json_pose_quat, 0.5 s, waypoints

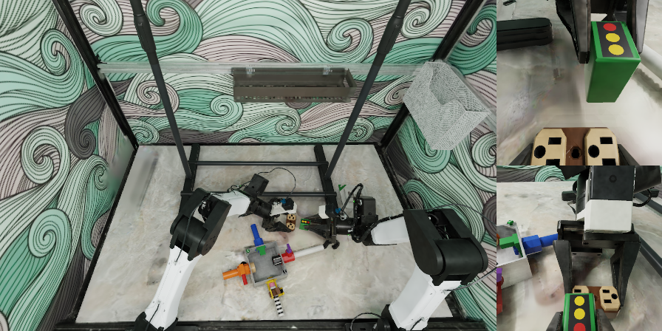R 319 -140 73, 22 94 -26, 98 -22 4, 22. L 352 -85 17, -21 -85 -48, -97 24 0, 58. Camera -52 74 844, 63 -1 -78, -1 -100 1
{"right": {"position": [0.319, -0.140, 0.073], "rotation": [0.369, -0.611, -0.505, -0.485], "gripper": 0.022}, "left": {"position": [0.352, -0.085, 0.017], "rotation": [0.401, 0.532, -0.676, 0.314], "gripper": 0.058}}

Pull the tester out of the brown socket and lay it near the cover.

{"right": {"position": [0.320, -0.141, 0.090], "rotation": [0.374, -0.591, -0.511, -0.500], "gripper": 0.000}, "left": {"position": [0.351, -0.087, 0.018], "rotation": [0.402, 0.529, -0.678, 0.314], "gripper": 0.017}}
